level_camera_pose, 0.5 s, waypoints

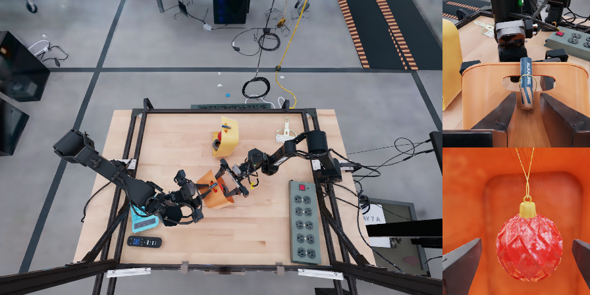R -18 812 183, -83 4 -56, -56 7 83, 76. L -61 727 159, 80 44 40, 44 1 -90, 19. Camera 924, -1 91 41, 100 1 0
R495703296417504444444507583076 L485682290580544540544501410019

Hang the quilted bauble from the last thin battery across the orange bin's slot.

R509701303417504444444506583076 L476676289580544541546501411019
